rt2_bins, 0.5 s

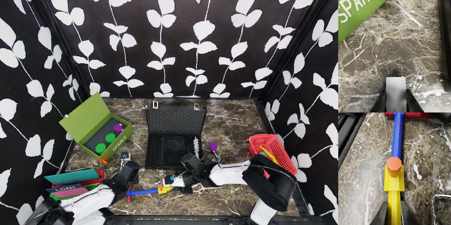R 153 30 20, -13 70 -70, 98 18 1, 16. L 232 237 21, 66 6 -75, 10 -99 1, 26. Camera -114 51 893, 64 -1 -77, 0 -100 1

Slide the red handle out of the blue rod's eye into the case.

0 128 128 128 128 128 128 255 160 135 126 131 130 129 255
